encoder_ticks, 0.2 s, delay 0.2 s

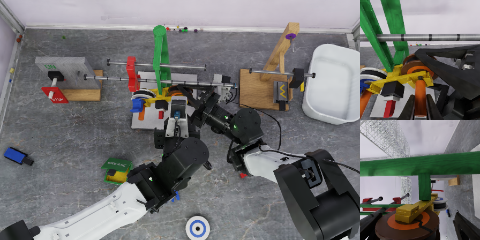R joints 26 125 57 73 -32 97, 443 9 157, 53 85 7, -3 10 -99, 85. L joints -52 102 62 10 -45 -23, 387 13 171, 94 -3 -35, -3 -100 0, 14. Camera 142 2 817, 33 1 -94, 3 -100 0
2340,3474,2697,2874,1685,3148,85,1458,3211,2754,2166,1532,1789,14

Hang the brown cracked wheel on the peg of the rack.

2341,3466,2699,2889,1686,3151,85,1458,3211,2754,2167,1532,1789,8
